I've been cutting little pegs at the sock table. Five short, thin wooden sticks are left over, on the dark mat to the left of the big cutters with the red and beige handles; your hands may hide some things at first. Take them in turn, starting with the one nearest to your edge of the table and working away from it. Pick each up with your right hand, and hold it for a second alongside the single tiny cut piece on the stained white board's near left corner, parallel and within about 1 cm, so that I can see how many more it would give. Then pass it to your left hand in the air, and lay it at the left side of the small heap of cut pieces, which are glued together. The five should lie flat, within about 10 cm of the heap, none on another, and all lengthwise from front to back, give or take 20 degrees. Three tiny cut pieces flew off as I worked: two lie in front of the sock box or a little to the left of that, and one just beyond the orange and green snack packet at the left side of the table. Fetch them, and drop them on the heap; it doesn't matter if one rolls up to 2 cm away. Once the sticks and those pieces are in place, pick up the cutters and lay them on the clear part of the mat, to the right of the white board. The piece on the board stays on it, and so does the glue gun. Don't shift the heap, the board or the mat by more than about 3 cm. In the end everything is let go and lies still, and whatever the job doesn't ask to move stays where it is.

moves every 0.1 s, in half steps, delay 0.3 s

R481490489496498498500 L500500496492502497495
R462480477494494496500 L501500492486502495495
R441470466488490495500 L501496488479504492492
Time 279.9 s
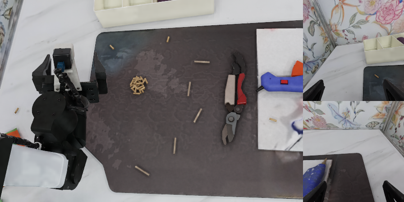C565 R593660333518532593598496483093 L432651344489512599597524508093

R431476461481488491500 L501500488473504488494
R435496457471488490500 L501510490467504486500
R437510459467490488500 L503514492463506487494
R435508463467490486500 L503520488461506485495
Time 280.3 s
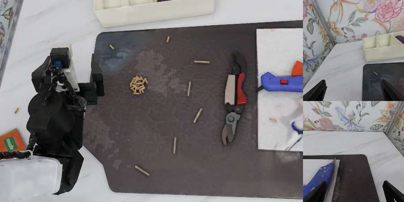C565 R586655330513532594599495488093 L432650342490517598597523506085

R431504465469490486500 L503520484461506485500
R458502475477496490500 L505516486469504488500
R460500475477498490490 L505512486469506488494
R452498474477496490490 L505508486469506486494
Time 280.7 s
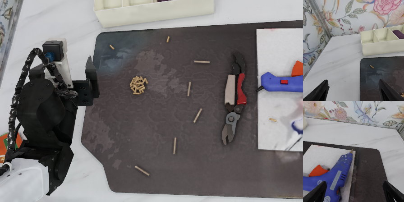C565 R572654324504544590599488501093 L432650341494532595598518500079

R430490471477490490494 L503496486469504484500
R452488479485496493500 L505490490479504488500
R458498477483498491491 L507494487477504488495
R452504474479496490491 L505500484475504488495
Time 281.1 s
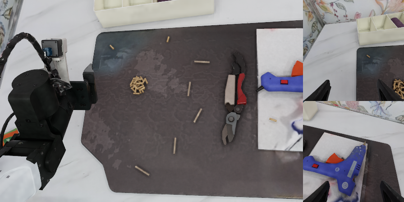C565 R561656320500554584598484511083 L432653338498547588599513495073

R430498473477492488500 L503492484473504486500
R452492481485496491500 L503488490481504487500
R456494481485498491492 L505490488479504488494
R454498475481496489492 L507496483475504486494
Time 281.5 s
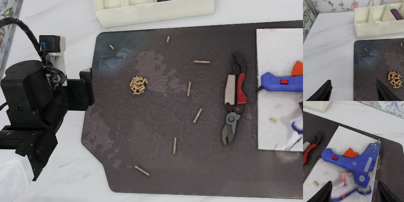C565 R551656316496562578596481521075 L432654336502558581599507492069

R430496473479490488495 L505494484471504486500
R450492480485494491500 L505494488477504488500
R454496477483496489491 L507500483475504488495
R452498474481494487491 L507502481471506486495
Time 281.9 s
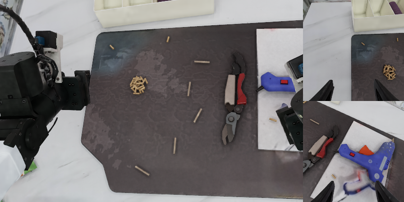C565 R540656312493570571593480530067 L432653334507567574599501490064

R430496469479490488500 L505498482469506486500
R450496476485494491500 L505494486477504490500
R454500473481492489492 L509498481475506490494
R448502470479490490492 L508502477473508488494
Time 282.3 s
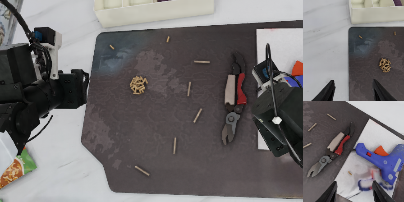C565 R529656309491576564590479538058 L433654332512575565599494489059

R427500465475486488495 L504500480469508486500
R446500470481490491500 L505498482477506490500
R449502468479490490491 L508498479475508490494
R449504464477488488491 L510500475473510490494
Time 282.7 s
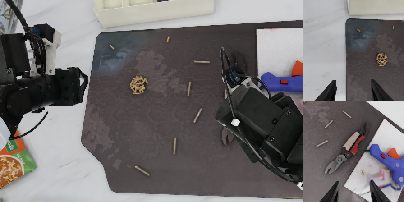C565 R519656306490582557586478546050 L433654330517582555599487489054

R429502461473484486500 L506498477469510488500
R449502468479488490500 L506496479475508490500
R453504463479488488492 L508498475473508488495
R453504459477488484492 L510500473471508486495
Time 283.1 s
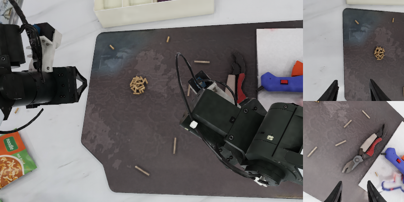C565 R507656303489587548582480554042 L433655329522587544598482488049

R431502457473484484495 L508500473467508486500
R453504463479488486500 L508500475475508488500
R463508461477488484491 L510498471473508488494
R461510459475486482492 L510498469471508486494
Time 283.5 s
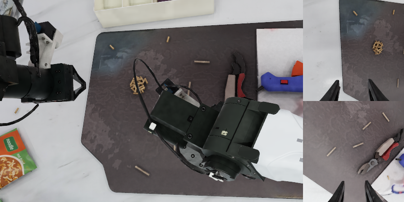C565 R496656299489591539577483562034 L433655327526591532596476489044

R439508456473482482500 L508498471467508484500
R459510459477484484500 L508498473473506488500
R467520456477482482500 L510498469473506488494
R469526454474482480500 L512496469471508486494
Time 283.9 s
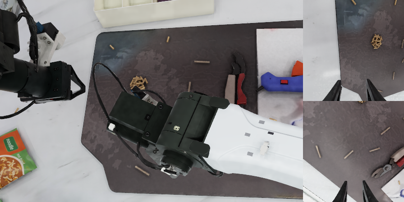C565 R484656296489595530572487568026 L433656326531593521595470490039

R449532456472478480500 L510496469469508484500
R469530458477482482500 L508496471475506486500
R491542459476482480500 L510494469477504488495
R505542464478482480500 L512490471481504489495
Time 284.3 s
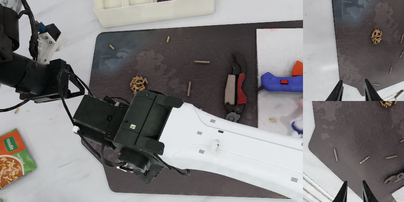C565 R471659292490598518566493575026 L433657325536593509593465491034

R500542472481482481500 L510490477481504489500
R498542474483484483500 L510492477483504491500
R504536476485486485500 L508492477483502491500
R512530477487488485500 L508492477485502491500
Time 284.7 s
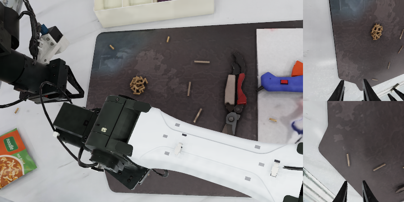C565 R467664289493599510561496579026 L433658323538593503592463492029

R516522479489490487500 L509490481487502493500
R517520481491492489500 L507490481489502493500
R517522483491492491500 L507490483489500493500
R517526485491492489500 L507490483489500493500
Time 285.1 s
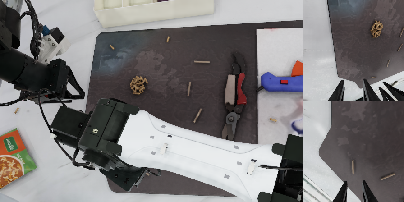C565 R465670288495600505558498582026 L434658322539592500592461492029

R519530485491492489500 L507492485492500495500
R517526487493494488500 L505494486494500496500
R517522489493496490500 L503496490
R517518489495496490500 L502498494
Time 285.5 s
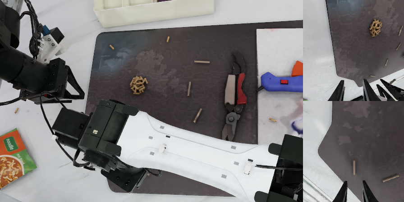C565 R465672288496600503556500583026 L434658322540592498591460493029

R519518489495496488500
R519516489495496488500
R519514489495496488500
R515512491495496490500
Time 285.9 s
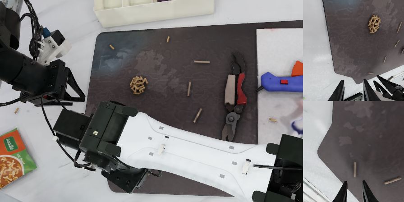C565 R465673287496600503556500583026 L435657320542591495591458494029

R513508491495498492500
R508500493
R504496496
R500494498
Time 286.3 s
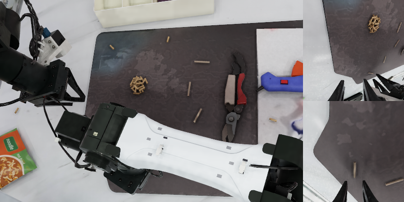C565 R466675287499600501555499584026 L435657320542591495591458494029

R498496500
R496496500
R496496500
R496496500
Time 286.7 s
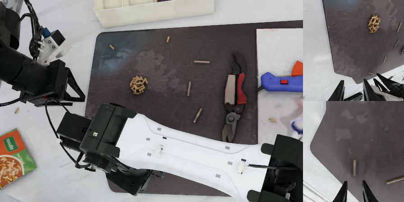C565 R467675286501600500554499584026 L435657320542591495591458494029

hold
hold
hold
hold
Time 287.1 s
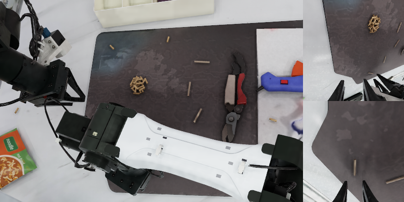C565 R467675286500600500554500584026 L435657320542591495591458494029

R496506502500500502500
R494512504500500504500
R494516504
R496520504
R498520504
R500518504
R500518504
R502518502
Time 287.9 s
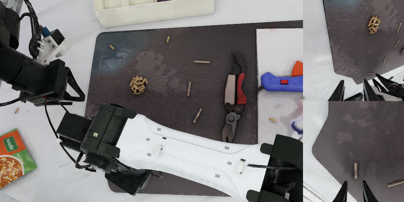C565 R466676286499600500554500584026 L435657320541591496591458494029

R500516504
R502518504
R500518504
R502518504
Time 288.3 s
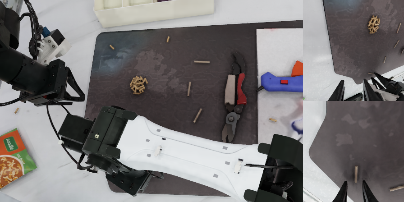C565 R466678286499600500554500584026 L435657320541591496591458494029

R500512504
R502508504
R504508502
R504508502
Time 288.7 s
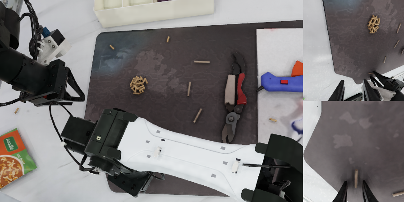C565 R466680286499600500554500584026 L435657320541591496591458494029

R504508502
R504508502
R504508502
R504508502
R502504502500500500484
R500500500500500500484
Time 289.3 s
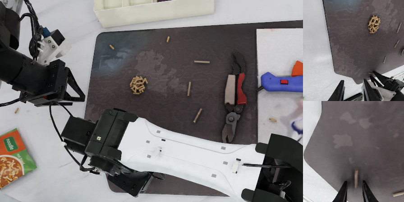C565 R466680286499600500554500584026 L435657320542591496591458494029

R500500498500500500489
hold
hold
hold
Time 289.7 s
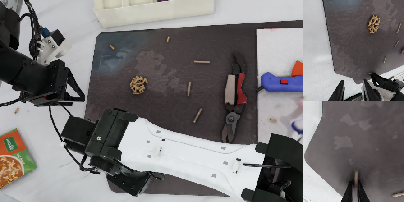C565 R466680287498600501554500584007 L435657320542591496591458494029

hold
hold
R500500500500500500495
R500500500500500500495
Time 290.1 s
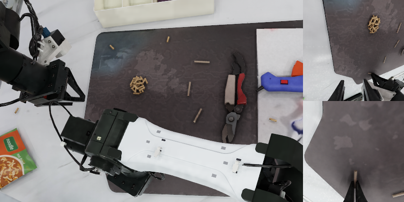C565 R466680287498600501554500584005 L435657320542591496591458494029

hold
hold
hold
R502474500
